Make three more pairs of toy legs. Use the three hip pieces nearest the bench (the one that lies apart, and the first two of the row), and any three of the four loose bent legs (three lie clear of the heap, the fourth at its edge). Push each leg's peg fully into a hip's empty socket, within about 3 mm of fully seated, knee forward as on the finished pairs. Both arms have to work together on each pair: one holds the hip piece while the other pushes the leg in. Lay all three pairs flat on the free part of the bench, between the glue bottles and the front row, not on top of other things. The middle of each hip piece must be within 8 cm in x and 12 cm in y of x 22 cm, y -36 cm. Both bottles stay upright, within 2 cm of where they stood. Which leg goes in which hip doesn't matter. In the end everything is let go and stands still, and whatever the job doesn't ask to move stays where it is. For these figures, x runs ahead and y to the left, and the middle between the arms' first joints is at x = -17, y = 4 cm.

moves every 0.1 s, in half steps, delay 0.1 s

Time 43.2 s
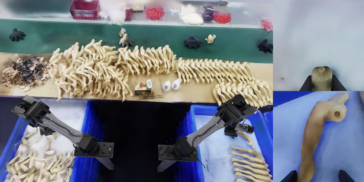C559 R663761331555580474458499409051 L363782337498600500590501544024

R496502498498498502460 L510502501498502496477
R498502498498498502469 L510502501498502496477
R498502498498498502480 L510502501498502496477
R498500500498500502480 L510502501
R498500500498500502480 L508502499
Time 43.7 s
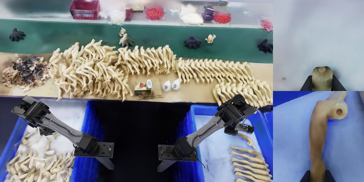C559 R663761331555580474458499409020 L363782337499600500590501544024

R498468494502500498490 L508472497
R497436488505500494490 L508442497
R498394470504500496490 L510410497
R502356456502500498490 L506380500500500500490
R502336454498488496490 L498356504505500508490
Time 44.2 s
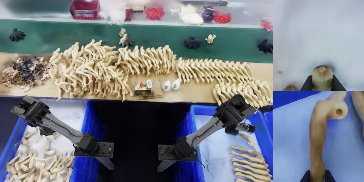C559 R662753329554580474458498409020 L365778336502600498590499544024

R488342453492478501490 L504352504507498507490
R471360468488462503490 L516358501504498506490
R458378479484452503490 L524364498504498502490
R453396492482446503490 L530366498506498502490
R452406500480444502490 L532366497506498502490
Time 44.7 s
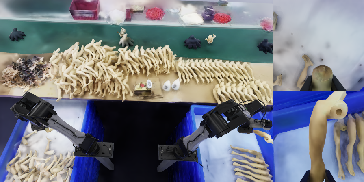C559 R661723324561577479473496404020 L363755337496600501589503545024

R456416522480444498490 L532362501508496503490
R457426540481442493490 L531362506508496503490
R457440562483444491490 L531366514510496505490
R456450576487448489490 L530370522513496509490
R463460563491458489490 L528390522513498509490
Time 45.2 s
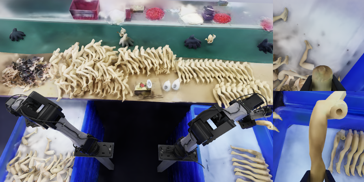C559 R655708330567574491506483402020 L367734336495600502589504546024

R463460561493462487490 L534396525515496511490
R463454559495464482490 L539398531517494515490
R467454557497468482490 L537404531517494515490
R464448555496466480490 L547406534519494516490
R464446553496468478490 L557414531519492514490
